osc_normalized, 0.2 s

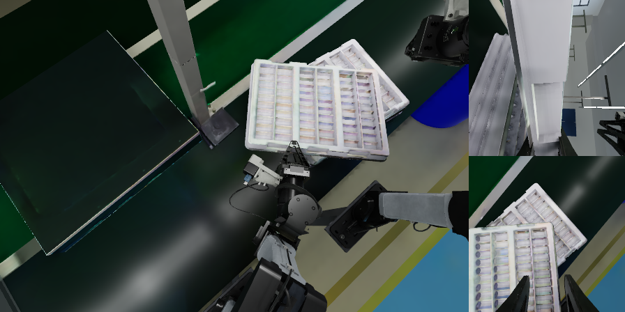R 252 -398 301, 33 -30 -89, -67 -75 0, 38. L 247 -125 140, 76 -64 -10, 7 -7 100, 21. Camera 169 97 733, 22 -14 -96, -54 -84 0

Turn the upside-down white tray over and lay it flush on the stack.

[0.009, 0.017, -0.008, 0.012, 0.009, 0.002, 0.18, -0.001, 0.002, -0.003, 0.000, 0.000, 0.000, 1.00]
